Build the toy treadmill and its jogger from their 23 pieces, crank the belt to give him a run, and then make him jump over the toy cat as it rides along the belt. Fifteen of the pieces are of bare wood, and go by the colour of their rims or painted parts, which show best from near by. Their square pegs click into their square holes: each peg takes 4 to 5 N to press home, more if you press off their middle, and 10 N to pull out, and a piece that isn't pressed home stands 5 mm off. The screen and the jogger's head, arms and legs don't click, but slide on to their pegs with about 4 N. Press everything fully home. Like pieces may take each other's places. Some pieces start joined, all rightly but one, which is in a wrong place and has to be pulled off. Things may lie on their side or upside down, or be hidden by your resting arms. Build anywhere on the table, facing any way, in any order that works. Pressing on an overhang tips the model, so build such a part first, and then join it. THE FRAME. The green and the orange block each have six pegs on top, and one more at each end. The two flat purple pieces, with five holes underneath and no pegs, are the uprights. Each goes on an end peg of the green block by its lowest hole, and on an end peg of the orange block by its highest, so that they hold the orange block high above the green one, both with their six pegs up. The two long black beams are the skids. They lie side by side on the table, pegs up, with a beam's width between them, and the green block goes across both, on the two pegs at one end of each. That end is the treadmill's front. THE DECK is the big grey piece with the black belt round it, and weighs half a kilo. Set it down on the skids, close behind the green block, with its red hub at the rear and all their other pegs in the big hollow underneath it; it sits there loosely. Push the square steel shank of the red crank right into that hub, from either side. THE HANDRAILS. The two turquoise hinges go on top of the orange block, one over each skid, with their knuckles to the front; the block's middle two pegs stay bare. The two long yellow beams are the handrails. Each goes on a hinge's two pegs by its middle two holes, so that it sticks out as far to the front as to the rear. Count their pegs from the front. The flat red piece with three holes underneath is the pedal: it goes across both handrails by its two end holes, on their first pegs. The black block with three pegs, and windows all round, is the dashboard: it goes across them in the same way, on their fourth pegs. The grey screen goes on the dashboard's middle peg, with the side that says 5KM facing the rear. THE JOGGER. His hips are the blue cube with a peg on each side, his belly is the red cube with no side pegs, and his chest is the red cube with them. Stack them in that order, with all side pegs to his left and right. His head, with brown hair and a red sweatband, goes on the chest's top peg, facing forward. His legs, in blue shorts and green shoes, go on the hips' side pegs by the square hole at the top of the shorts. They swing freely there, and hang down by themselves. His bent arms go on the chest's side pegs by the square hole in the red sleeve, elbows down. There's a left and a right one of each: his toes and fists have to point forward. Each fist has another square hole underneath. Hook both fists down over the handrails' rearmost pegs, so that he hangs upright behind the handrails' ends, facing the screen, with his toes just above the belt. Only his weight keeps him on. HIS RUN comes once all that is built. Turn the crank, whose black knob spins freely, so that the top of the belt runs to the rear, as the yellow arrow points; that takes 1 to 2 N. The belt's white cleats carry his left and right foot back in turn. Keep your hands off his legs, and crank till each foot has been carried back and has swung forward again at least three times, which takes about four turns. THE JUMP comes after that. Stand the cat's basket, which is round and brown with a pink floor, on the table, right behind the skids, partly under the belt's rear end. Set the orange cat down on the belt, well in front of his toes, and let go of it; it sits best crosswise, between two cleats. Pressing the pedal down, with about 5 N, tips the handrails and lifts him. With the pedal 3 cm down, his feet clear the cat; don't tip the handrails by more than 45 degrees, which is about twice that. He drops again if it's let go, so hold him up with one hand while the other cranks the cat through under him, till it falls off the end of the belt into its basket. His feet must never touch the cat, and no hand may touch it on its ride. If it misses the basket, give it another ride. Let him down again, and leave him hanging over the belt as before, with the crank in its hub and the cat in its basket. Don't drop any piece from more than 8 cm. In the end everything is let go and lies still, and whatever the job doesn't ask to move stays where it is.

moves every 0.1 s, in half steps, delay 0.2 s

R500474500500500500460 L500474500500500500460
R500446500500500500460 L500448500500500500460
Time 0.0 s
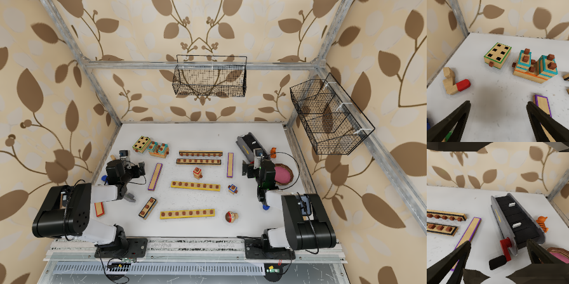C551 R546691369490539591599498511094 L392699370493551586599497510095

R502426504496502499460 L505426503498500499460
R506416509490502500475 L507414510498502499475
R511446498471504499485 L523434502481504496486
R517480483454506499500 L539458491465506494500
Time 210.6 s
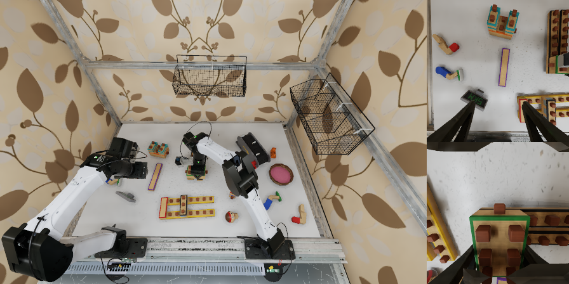C551 R476707360489599494504506600063 L412674344501591541600500499080

R483486507508496506490
R480486508510496507490
R478486507511494508490
R480486503510494507490
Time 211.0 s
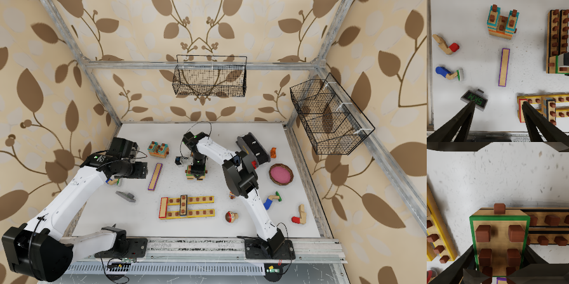C551 R476707361488599496504505600063 L412674344501591541600500499080

R483486500507494505490
R487482498507494505490
R487482498505494503490
R488482496505494503490
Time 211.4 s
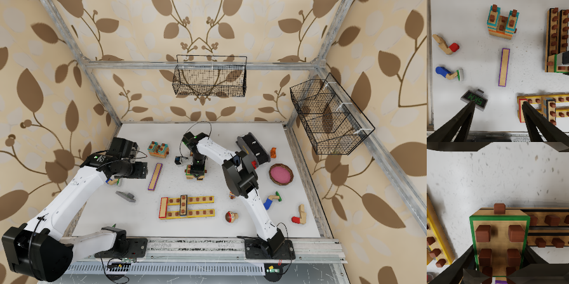C551 R475708362487599497504504600063 L412674344501591541600500499080

R488482496505496503490
R487482498507496505490
R487482498505496503490
R488482496505496503490
R488482496505496503490
R488482496505496503490
R488482496505496503490
R488482496505496503490
R488482496505496503490
R491484499505496503490
R496484502
R499484502
R499484502
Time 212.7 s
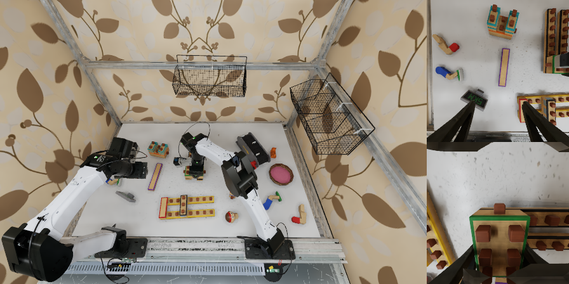C551 R473708361487599497502503600063 L412674344501591541600500499080

R500484503
R500484503
R499484502
R500484503
R500484503
R499484502
R499484502
R500486503
R499490504
R499492504502500501490
R499492504
R499492504
R499492504
R499492504
R499492504
R499492504
R499492504
R499492504
R499492504
R499492504
R499492504
R499492504
R499492504
R499492504
R499492504
R499492504
R499492504
R499492504
R499492504
R499492504
R499492504
R499492504
R499492504
R499494504
R499494504
R500494503
R500494503
R499498504503500502490
R498504506
R499504504
R503504502
R506504499
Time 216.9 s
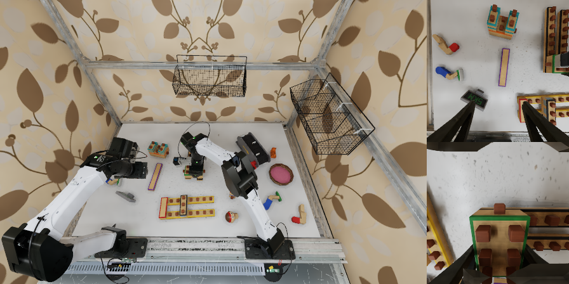C551 R473708362486599499501501600063 L412674344501591541600500499080

R506504499
R507504497
R507504497
R505504496
R505504496
R507504497
R507504497
R507504497
R505504496
R507504497
R505504496
R505504496
R505504496
R507504497
R507504497
R504502498
R504502498
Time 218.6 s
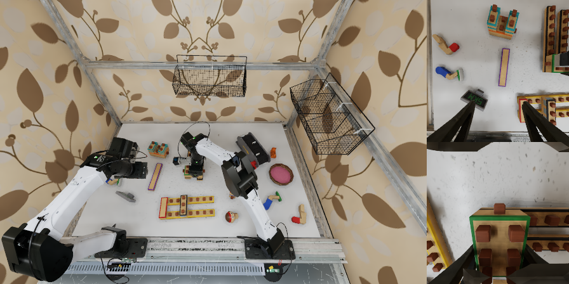C551 R473708362485599499501501600063 L412674344501591541600500499080

R504502498
R504502498
R504502498
R504502498
R504502498
R503502500
R503506500
R503504500
R501504498
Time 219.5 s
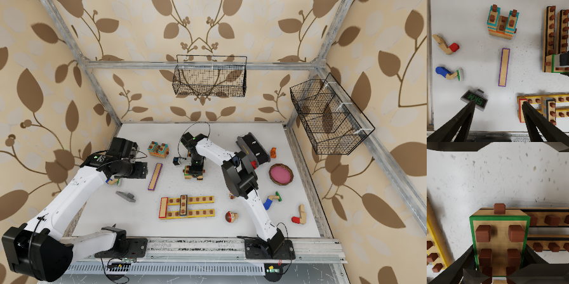C551 R473708362485599499501501600063 L412674344501591541600500499080

R501504498
R501504498
R501504498
R501504498
R501504498
R503504500
R503504500
R501504498
R501504498
R501504498
R503504500
R501504498
R501504498
R501504498
R503504500
R501504498
R501504498
R501504498
R503504500
R503504500
R501504498
R501504498
R501504498
R500502497501500498490
R498500499
hold
hold
hold
hold
R500502500
R497506500
R497506500
R498506499
R498506499
R497506498
R498506499
R497506498
R497506498
R498506499
R497506498
R497506498
R498506499
R498506499
R497506498
R497506498
R497506498
R497506498
R498506499
R498506499
R497506498
R497506498
R497506498
R498506499
R498506499
R498506499
R497506498
R497502498
R497500498
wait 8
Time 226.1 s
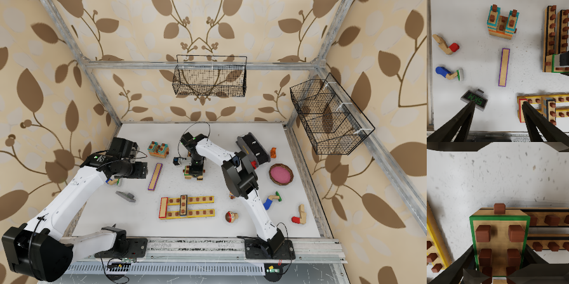C551 R473708362486599500501500600063 L412674344501591541600500499080

hold
R496498499
R496498499
R496498499
R496496499
R497498500
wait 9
R498502499
R498504499
R498504499
R500504497
R500504497
R500504497
R500504497
R500504497
R500504497
R500504497
R500504497
R500504497
R500504497
R500504497
R500504497
R500504497
R500504497
R500504497
R500504497
R500504497
R500504497
R500504497
R500504497
R501504498
R501504498
R501504498
R502504497
R501506498
R501508498
R501508498
R501508498
R501508498
R501508498
R501508498
R501508498
R501508498
R501506498
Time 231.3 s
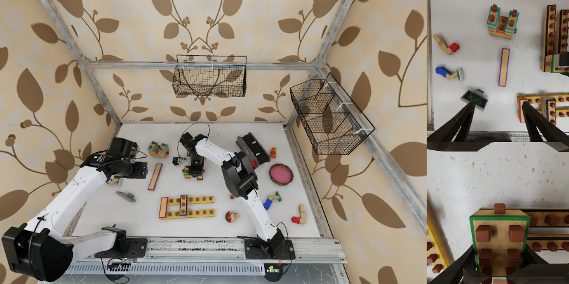C551 R472708362486599500501500600063 L412674344501591541600500499080

R501504498
R501504498
R501502498
R500498497
hold
hold
hold
hold
R501502498
R498504499
hold
R501504498
hold
R501504498
hold
hold
R501504498
hold
hold
R501504498
hold
hold
hold
hold
hold
R500500497
R501498496
R502498497
R501498496
R501498496
R501498496
R502498497
R501498496
R501498496
R501498496
R502500497
R502502497501498498490
R501502496
R501502496
R502502497
R501502496
R502502497
R502502497
R502502497
R501502496
R502500497
R502498497
R502498497
R502498497
R502498497
R502498497
R502498497
R502498497
R502498497
R502498497
R502498497
R502496497
R502496497
R502496497
R502496497
R502496497
R502496497
R502496497
R502496497
R502496497
R502498497
R503500500
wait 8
R502500497
R504498498
R504498498
R504498498
R502498497
R502498497
R504498498
R504498498
R504498498
R502498497
R504498498
R504496498
R504496498
R504496498
R504496498
R503496500
R503496500
R503496500
R501490506
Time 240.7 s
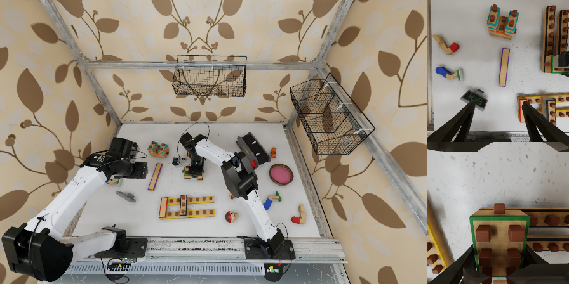C551 R472709361486599500501501600063 L412674344501591541600500499080

R500488510
R500486510
R500486510
R499486512
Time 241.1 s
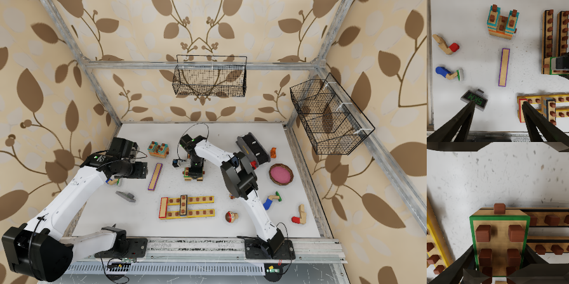C551 R472709360487599499500501600063 L412674344501591541600500499080

R501486513
R501484513
R501484513
R499484512
R499486512
R499484512
R501484513
R501484513
R501484513
R499484512
R501484513
R501484513
R501484513
R501484513
R500486510
R503486507
R504488508
R505486506
R505486506
R504486505
R505486506
R505486506
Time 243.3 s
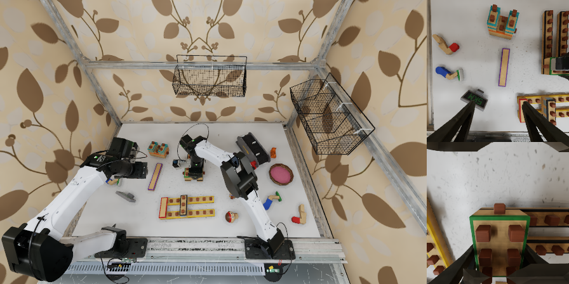C551 R472710360487599499500501600063 L412674344501591541600500499080

R504486505
R505486506
R505486506
R505486506
R504486505
R504486505
R504486505
R505488506
R504486505
R504488505
R503488507
R503488507
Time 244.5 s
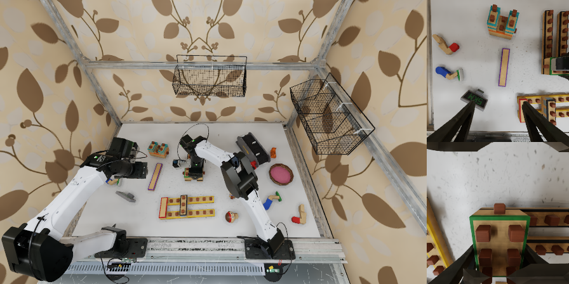C551 R473709360487599499500501600063 L412674344501591541600500499080

R503488507
R503488507
R503488507
R503488507
R503488507
R503488507
R503488507
R503488507
R504486505
R502488504
R500488503
R500490503
R500490503
R499490502
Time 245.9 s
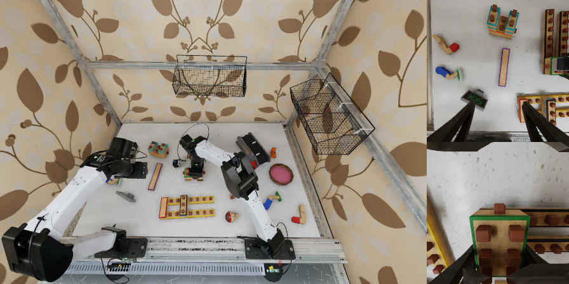C551 R473709360487599500500500600063 L412674344501591541600500499080

R498490503
R499490504
R498490503
R498490503
R498490503
R498490503
R498490503
R498490503
R500490503
R499492502
R499496502
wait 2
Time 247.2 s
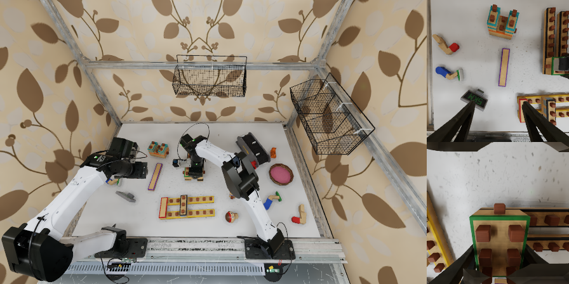C551 R473708360486599501500499600063 L412674344501591541600500499080

hold
R502502501
R503502502
R503502502
R502502501
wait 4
R500504500
R502508501
R501506498
R501508498
R501506498
R500506500
R500506500
R500504500
R500506500
R500506500
R500504500
R500506500
R500504500
R500504500
R500506500
R500504500
R500506500
R500506500
R500506500
R500506500
R500506500
R500504500
R500504500
R500504500
R500506500
R500504500
R500504500
R500506500
R500508500
R500508500
R500508500
R500508500
R500508500
R500508500
R500508500
R500508500
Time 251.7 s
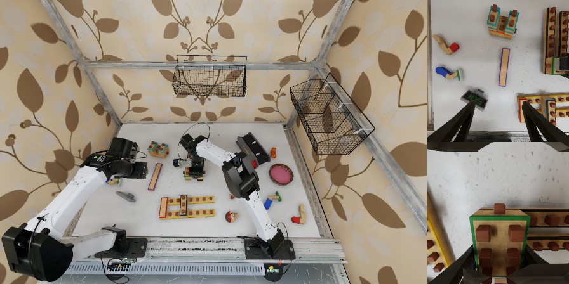C551 R473708360486599501500499600063 L412674344501591541600500499080

R500506500
R502504501
hold
hold
hold
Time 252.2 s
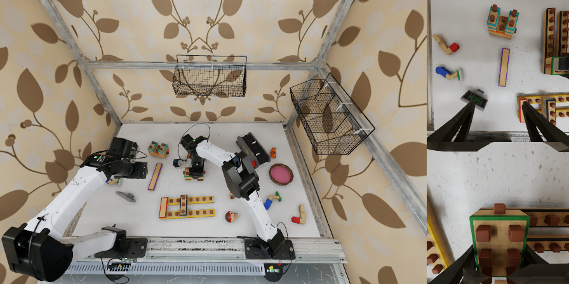C551 R473709361486599501500499600063 L412674344501591541600500499080

hold
R509522491495498494490
R514544483490498490490
R522566476486498485490
R528584471483498483490
R533600464479500478490
R540620457474500474490
R539612459476500475490
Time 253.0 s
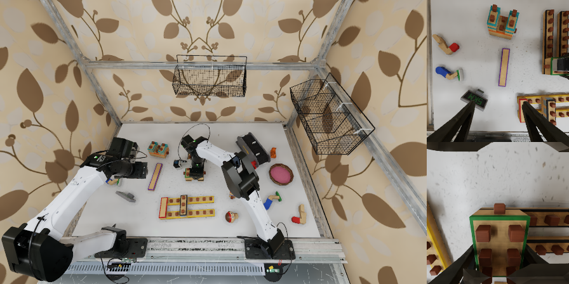C551 R473710360486599500499500600063 L412674344501591541600500499080

R537608458476498475490
R537608458477498474490
R537608458477498474490
R540608457478498472490
R543610457479498468490
R543610457480498469490
R545610461479498471490
R547610462479500471490
R546610459479500468490
R545606451475498470490
R545604446472498470490
R545604446472498470490
R544604448472498470490
R544604448472498470490
R544604448472498470490
R535606447472500477490
R525608447470500484490
R527608448471500482490
R527608448470500481490
R528610446470500481490
R528610446470500481490
R521580463478500487490
R515550476487500491490
R507520490493500495490
R498492503502500501490
R498494503502500501518
R499494502500500500518
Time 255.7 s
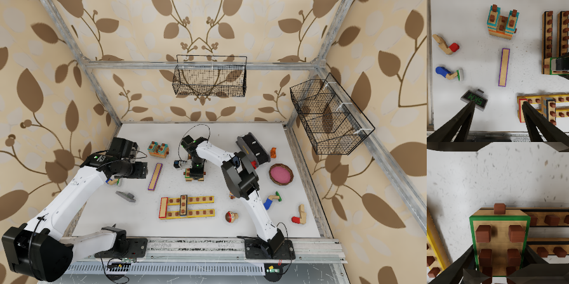C551 R473711360486599500499500600063 L412674344501591541600500499080

R499496502500500500515
R500496500
R498496499
R498496499
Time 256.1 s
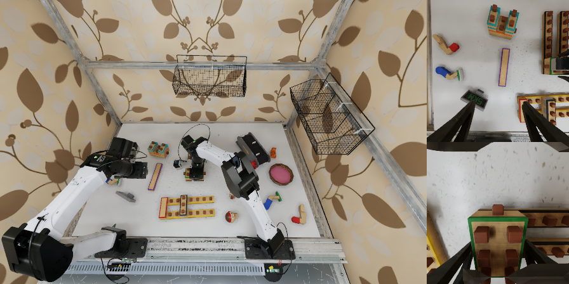C551 R473711361486599501499499600079 L412674344501591541600500499080

R498496499
R498496499
R498496499
R498496499
hold
R503502495
R503504495
R503504495
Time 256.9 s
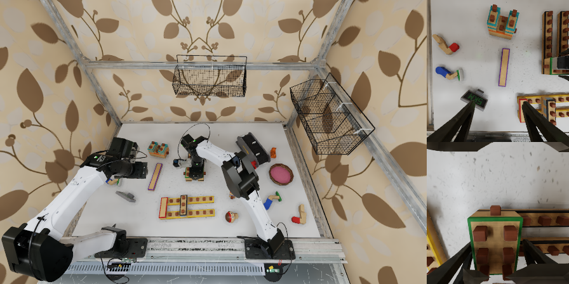C551 R473710361485599501499499600079 L412674344501591541600500499080

R502504494
R503504495
R503504495
R503504495
R503504495
R503504495
R503504495
R501504496
R502504497
R501504498
R500504497
